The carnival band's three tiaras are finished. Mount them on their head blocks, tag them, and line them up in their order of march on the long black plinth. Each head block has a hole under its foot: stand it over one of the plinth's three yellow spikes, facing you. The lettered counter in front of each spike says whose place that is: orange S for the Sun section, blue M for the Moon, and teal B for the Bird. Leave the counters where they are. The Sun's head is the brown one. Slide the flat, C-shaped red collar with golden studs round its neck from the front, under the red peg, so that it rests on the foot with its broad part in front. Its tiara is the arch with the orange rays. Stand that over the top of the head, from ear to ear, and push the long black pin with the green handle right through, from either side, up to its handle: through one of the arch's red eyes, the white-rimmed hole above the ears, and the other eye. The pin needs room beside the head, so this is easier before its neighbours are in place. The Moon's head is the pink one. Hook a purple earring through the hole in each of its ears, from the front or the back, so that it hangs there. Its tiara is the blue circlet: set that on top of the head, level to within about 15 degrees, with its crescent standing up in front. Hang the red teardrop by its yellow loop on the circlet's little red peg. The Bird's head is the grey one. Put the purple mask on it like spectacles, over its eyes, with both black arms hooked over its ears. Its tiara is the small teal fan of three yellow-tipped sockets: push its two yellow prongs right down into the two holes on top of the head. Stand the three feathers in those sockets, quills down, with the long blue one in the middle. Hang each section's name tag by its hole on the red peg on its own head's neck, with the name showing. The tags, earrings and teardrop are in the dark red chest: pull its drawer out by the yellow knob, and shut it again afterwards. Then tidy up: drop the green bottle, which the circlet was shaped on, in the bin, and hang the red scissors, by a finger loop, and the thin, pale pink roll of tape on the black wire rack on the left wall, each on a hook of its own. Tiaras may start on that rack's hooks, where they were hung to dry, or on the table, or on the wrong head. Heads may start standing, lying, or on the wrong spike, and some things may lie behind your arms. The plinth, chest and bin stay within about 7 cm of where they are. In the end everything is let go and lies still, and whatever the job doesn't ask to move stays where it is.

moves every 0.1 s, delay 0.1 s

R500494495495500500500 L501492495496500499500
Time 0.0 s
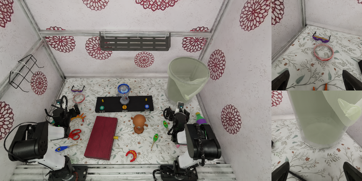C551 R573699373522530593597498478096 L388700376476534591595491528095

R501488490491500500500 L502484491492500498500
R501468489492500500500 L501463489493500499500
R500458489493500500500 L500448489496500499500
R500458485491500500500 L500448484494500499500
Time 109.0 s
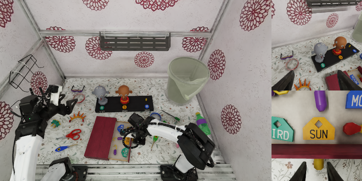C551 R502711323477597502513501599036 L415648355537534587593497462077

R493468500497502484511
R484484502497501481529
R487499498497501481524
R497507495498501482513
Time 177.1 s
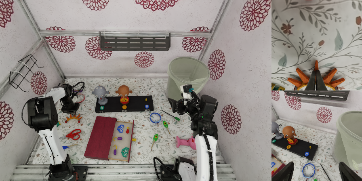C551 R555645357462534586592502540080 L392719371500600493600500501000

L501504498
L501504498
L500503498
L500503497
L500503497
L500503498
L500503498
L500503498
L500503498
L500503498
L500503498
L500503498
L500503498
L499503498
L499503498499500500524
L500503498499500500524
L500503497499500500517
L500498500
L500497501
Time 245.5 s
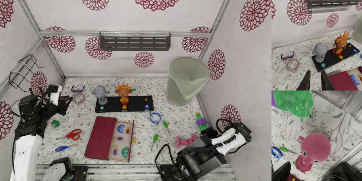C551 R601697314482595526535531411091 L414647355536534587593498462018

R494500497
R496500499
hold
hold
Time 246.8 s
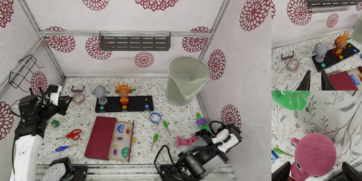C551 R597707316480595525534531411091 L414647355536534587593498462018

R504513510
R504510508
R503509507
R502509506500501500500
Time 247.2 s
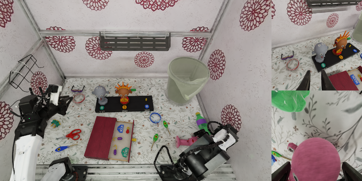C551 R596710317480595525534531411091 L414647355536534587593498462018

R500510505
R500510505
R501507504
R503504504
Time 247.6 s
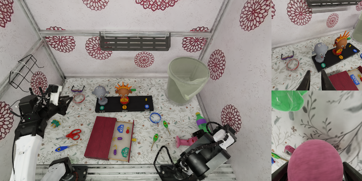C551 R595712317480595525534530411091 L414647355536534587593498462018

R503503504
R503503504
R503502504500500500481
R503502504500500500481
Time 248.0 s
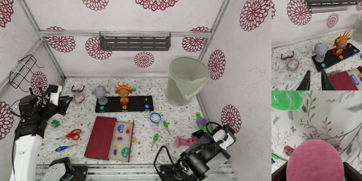C551 R595713317479595525534531411084 L414647355536534587593498462018

R502502503500500500489
R502502502500500500490
R502502502500500500490
R502502502500500500490
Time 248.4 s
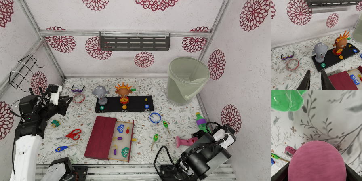C551 R595713318479595524534530411084 L414647355536534587593498462018

R502502502
R502502502
R502502502
R502502502
R502502502
R502502502
R502501502
R502502502
R502502502
R502502502
R502502502
R502502502
R502502502
R498488500500499501490
R495474498499499502490
R494459503502497499490
R492447508505495496490
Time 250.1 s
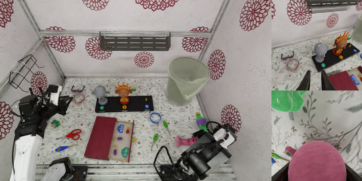C551 R596709318479595523535529411084 L414647355536534587593498462018

R486444515509492492490
R480445520512489490490
R476452525513488489490
R475456528514488488490
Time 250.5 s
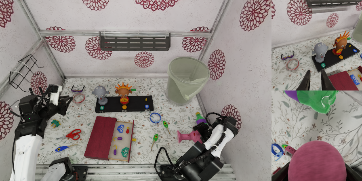C551 R592693324488595530550532419084 L414647355536534587593498462018

R476460531515488487490
R479462534517489486490
R481464538518490485490
R484464541520491484490
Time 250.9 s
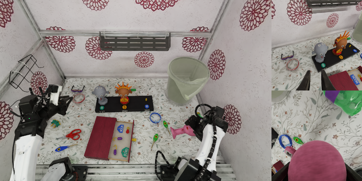C551 R581686333492592538567533433084 L414647355536534587593498462018

R492468534517495487490
R493467536519495487490
R490466539520493486490
R491467536520494488490
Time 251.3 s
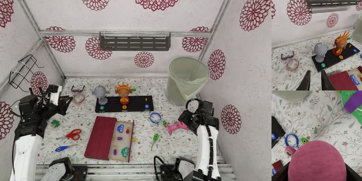C551 R575683340498589545578530445084 L414647355536534587593498462018

R489465539521493488490
R487464542523493487490
R489465538521494488490
R486465541522492489490
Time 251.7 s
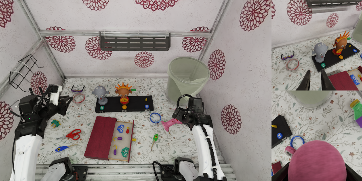C551 R567679348500584554587527459084 L414647355536534587593498462018

R485466544522492489490
R488467540521493490490
R483465543523491489490
R482463545524490488490
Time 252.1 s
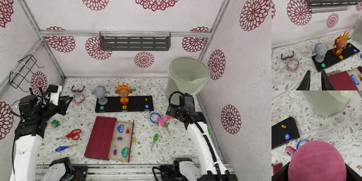C551 R561677355501580560593522470084 L414647355536534587593498462018

R485465540523492490490
R482464542523491490490
R481461544525490489490
R483463540523491491490
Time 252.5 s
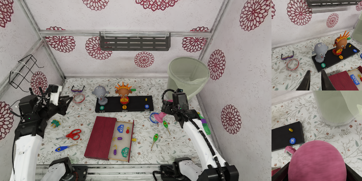C551 R554676363501574567598514484084 L414647355536534587593498462018

R480461542524490491490
R478459544526489490490
R481460539524491492490
R479458541525490491490
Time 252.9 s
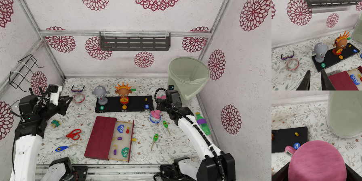C551 R546675371498568573600505498084 L414647355536534587593498462018

R478455543527489491490
R482456538525492493490
R478454540527490493490
R476451542529488492490
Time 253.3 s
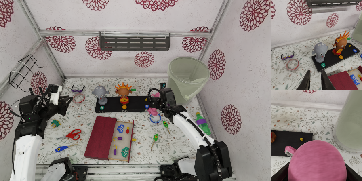C551 R540676378495562578599495510084 L414647355536534587593498462018

R471452546531486490490
R469454547531484490490
R469453546532484490490
R470452544533484491490
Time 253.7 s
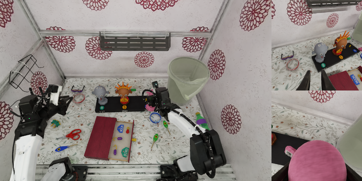C551 R532678388489555583595481525084 L414647355536534587593498462018

R476449535530487495490
R478450530529488497490
R481453527528490498490
R482458526526490498490
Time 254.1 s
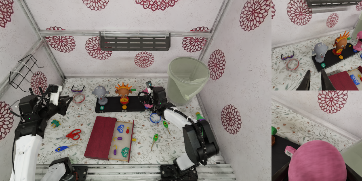C551 R527679395483546587589469534084 L414647355536534587593498462018

R485462521523492499490
R490463516520494500490
R493464515519496502490
R495467516518498503490
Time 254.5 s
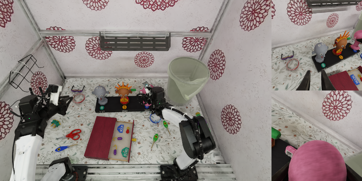C551 R524680397478542588585463539084 L414647355536534587593498462018

R496470516517498503490
R498473515515499502490
R499476514514499502490
R500475513514500502490
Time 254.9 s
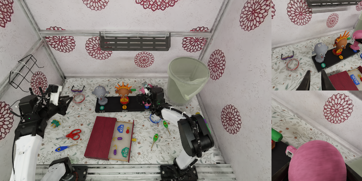C551 R522681398476540588584463540084 L414647355536534587593498462018

R501473512514500502490
R501464512515501503490
R501459511516501504490
R501460511515501504490
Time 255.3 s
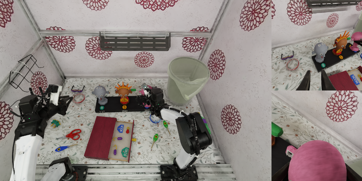C551 R522684398476542587583462541084 L414647355536534587593498462018

R501460511515501504490
R501460511515501504490
R500461511515501504490
R500461511515501504490
R500462511514501504490
R500462510514501504490
R500463510514501504490
R500463510514501504490
R500464510513501504490
R501466509513501504490
R501470508511502504490
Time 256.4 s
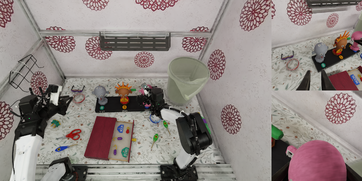C551 R522681398475538589583461540084 L414647355536534587593498462018

R500476508509502503490
R500492504503501502490
R495522494493498499490
R493543491486497497490
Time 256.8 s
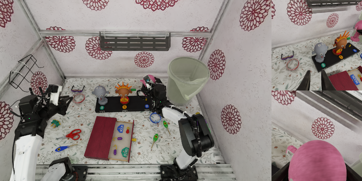C551 R524663403477516596586458527084 L414647355536534587593498462018

R494545491485497496490
R495542492486497497490
R495536493487497497490
R496528495490498498490
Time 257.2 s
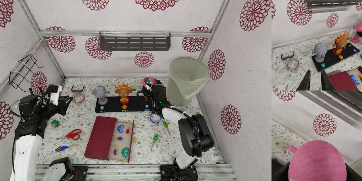C551 R524669402477523595585458531084 L414647355536534587593498462018

R497519497493499499490
R498511498496499499490
R499504500
hold
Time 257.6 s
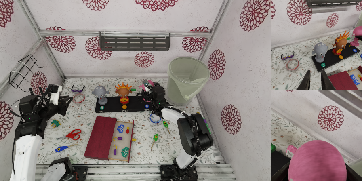C551 R523674401476530592584459535084 L414647355536534587593498462018

hold
R500498501
R500498501
R500498501
R500498501
R500497501
R501497501
R500497501
R500497501
R498493502508497502490
R496489503514494504490
R497495502517492504490
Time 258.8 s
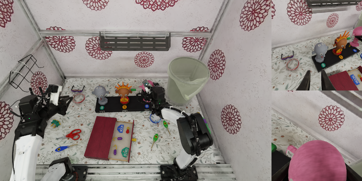C551 R522674401474526593584459535084 L414647355536534587593498462018

R498499501517491504490
R501496501514493503490
R502492501511496502490
R501488500510497502490
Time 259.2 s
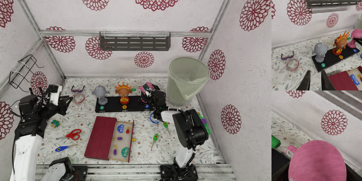C551 R521679401467518593583458538084 L414647355536534587593498462018

R501492500508498501490
R503500500504499500490
R505505500
R506503500
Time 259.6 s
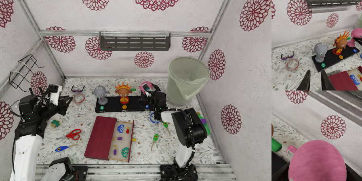C551 R521678401465514593582458538084 L414647355536534587593498462018

R505500499
R505499499
R504498499
R504498500
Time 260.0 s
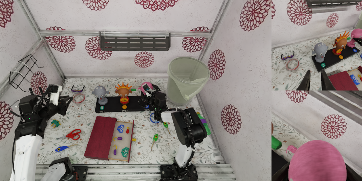C551 R521678401465514593582458537084 L414647355536534587593498462018

R504498500
R504498500
R503499500
hold
